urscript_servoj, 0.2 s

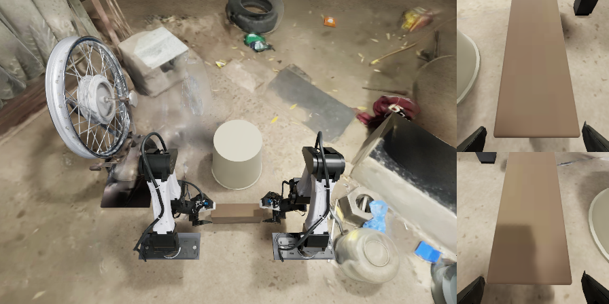R joints -1 134 25 16 -49 -94, 174 -126 129, -1 76 -65, 100 2 1, 92. L joints 0 135 22 22 50 90, 169 123 127, 0 -76 -65, -100 0 0, 92. Camera -98 26 1213, 47 1 -88, 0 -100 -1
servoj([-0.0252, 2.3311, 0.4291, 0.2797, -0.8550, -1.6354]) # right
rq_move(0) # right
servoj([0.0063, 2.3522, 0.3819, 0.3887, 0.8778, 1.5787]) # left
rq_move(0) # left

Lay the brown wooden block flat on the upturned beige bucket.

servoj([-0.0292, 2.3483, 0.4345, 0.2726, -1.0087, -1.6416]) # right
servoj([0.0212, 2.3657, 0.3877, 0.3733, 1.0335, 1.5934]) # left
rq_move(1) # left
